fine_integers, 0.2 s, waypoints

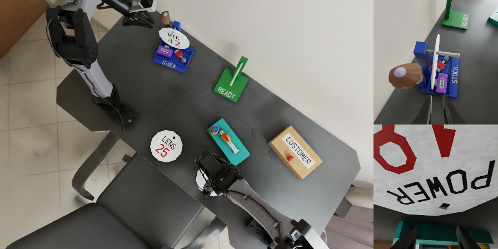R 99 -80 27, 34 9 -94, -16 99 3, 50. L 324 449 177, 33 -66 -67, -90 -44 -1, 15. Camera -6 7 952, 15 12 -98, 63 -78 0
9901,-8017,2705,-2125,27770,878,5034,32375,44865,17709,21568,-13500,9628,1546

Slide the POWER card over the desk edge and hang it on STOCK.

9928,-8349,1433,-2093,27868,380,5014,32377,44852,17709,21564,-13504,9626,1584
